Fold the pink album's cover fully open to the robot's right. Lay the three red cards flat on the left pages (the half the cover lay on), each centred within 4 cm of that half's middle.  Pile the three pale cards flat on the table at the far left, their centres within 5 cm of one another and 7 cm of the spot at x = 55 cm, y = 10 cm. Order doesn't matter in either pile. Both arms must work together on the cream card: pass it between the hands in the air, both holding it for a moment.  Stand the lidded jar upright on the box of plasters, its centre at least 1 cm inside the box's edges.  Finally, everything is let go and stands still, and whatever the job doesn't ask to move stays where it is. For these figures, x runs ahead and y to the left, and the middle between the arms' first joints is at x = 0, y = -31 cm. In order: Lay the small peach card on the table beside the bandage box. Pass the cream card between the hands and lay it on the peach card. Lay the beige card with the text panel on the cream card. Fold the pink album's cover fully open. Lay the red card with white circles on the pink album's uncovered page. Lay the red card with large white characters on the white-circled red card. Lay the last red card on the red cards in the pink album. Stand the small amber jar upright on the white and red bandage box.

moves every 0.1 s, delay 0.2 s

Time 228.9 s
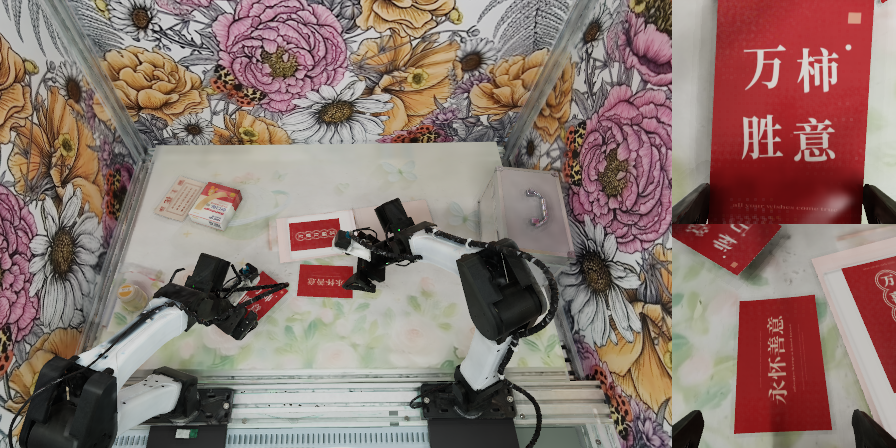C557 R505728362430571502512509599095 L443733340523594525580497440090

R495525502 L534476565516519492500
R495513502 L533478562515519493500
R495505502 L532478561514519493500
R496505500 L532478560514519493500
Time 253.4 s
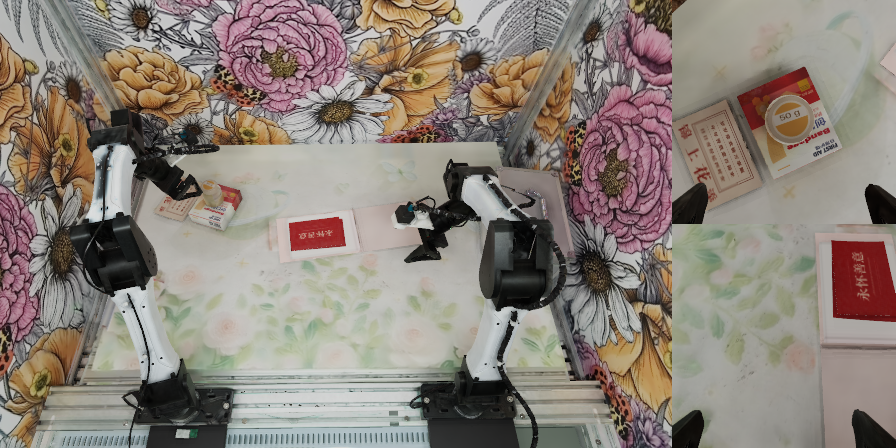C557 R538714372431571488484502599095 L406702414533588535573499432094

L502489498
L501491499
L501496499
hold
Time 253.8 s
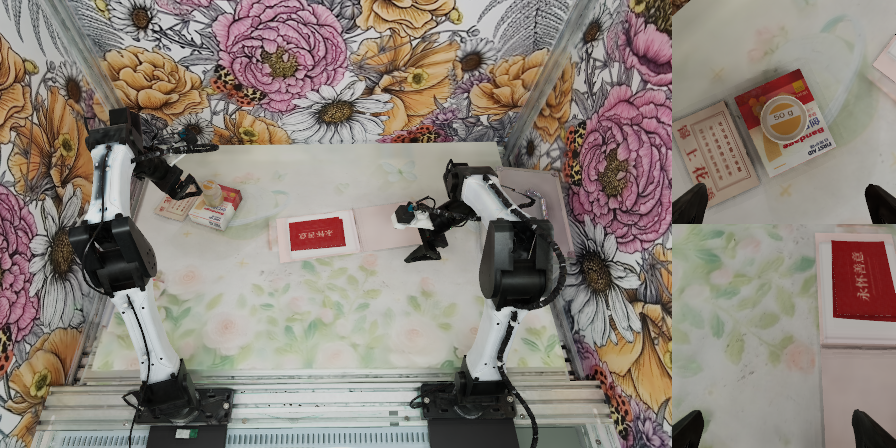C557 R538714372431571488484502599095 L407700413534587535573499432094

L500503500
L500503500
L500503500
L499502500
hold
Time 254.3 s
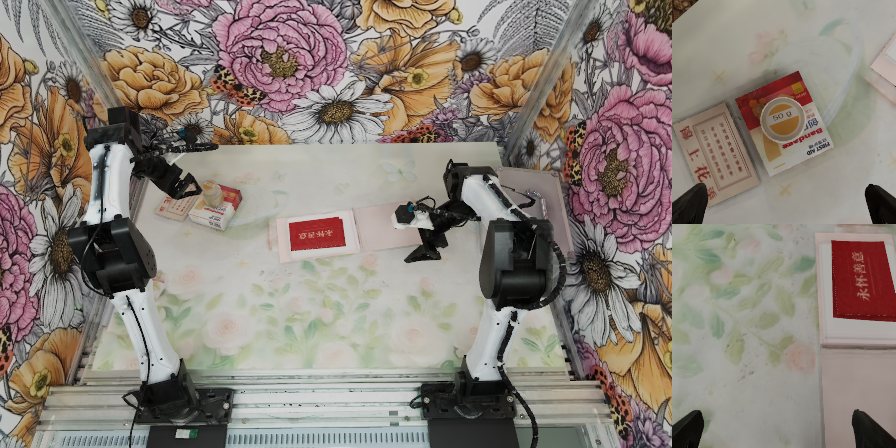C557 R538714372431571488484502599095 L407699413534587536573500432094

hold
hold
hold
hold
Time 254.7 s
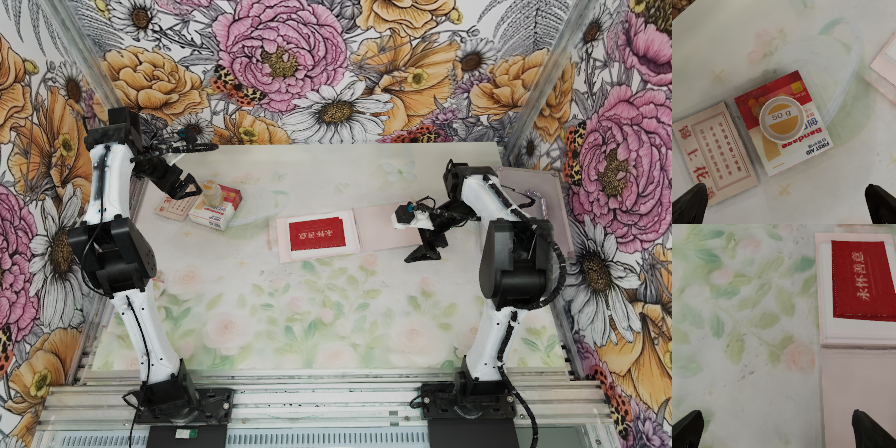C557 R538714372431571488484502599095 L407699412534587535573499432094

hold
hold
hold
hold
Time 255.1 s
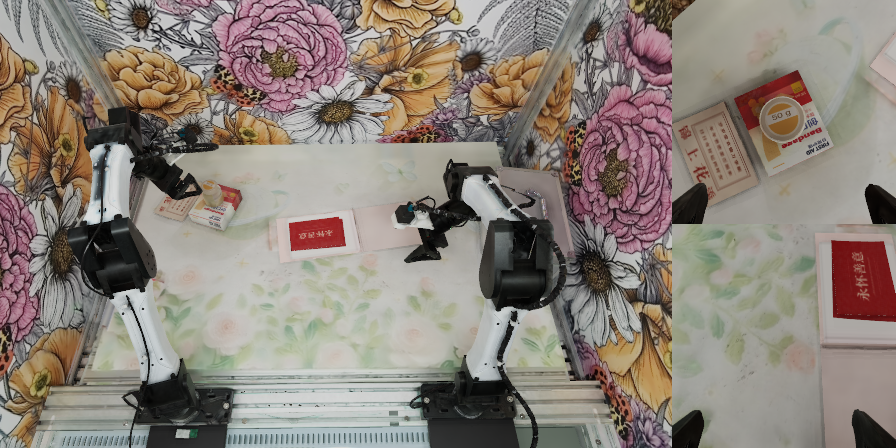C557 R538714372431571488484502599095 L407699412534587535573499432094

hold
hold
hold
hold
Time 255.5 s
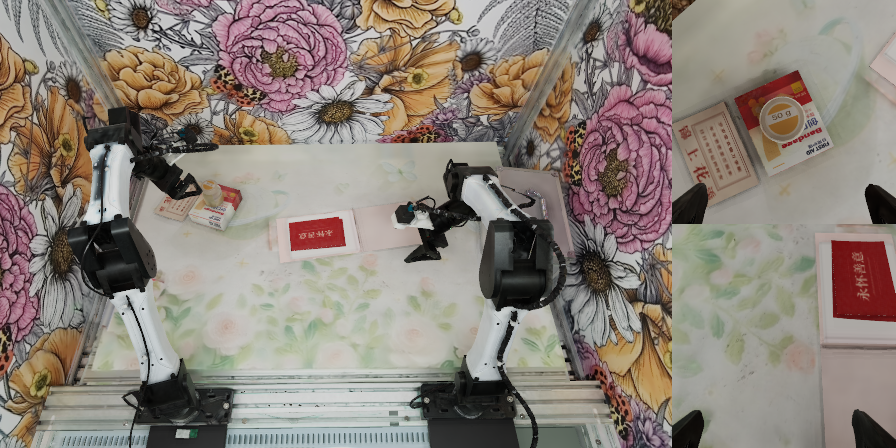C557 R538714372431571488484502599095 L407699412534587535573499432094

done
